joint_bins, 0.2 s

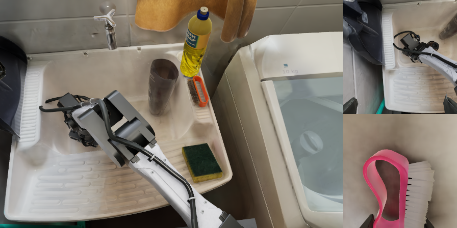R joints 40 172 118 -27 -3 62, 387 163 18, 8 16 -98, -37 -91 -18, 47. L joints 12 77 99 -85 7 11, 274 219 573, 49 -1 -87, 0 -100 1, 92. Camera 36 -20 870, 45 -14 -88, -11 -99 10

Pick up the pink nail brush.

128 121 124 126 128 128 9 128 131 128 128 131 117 143
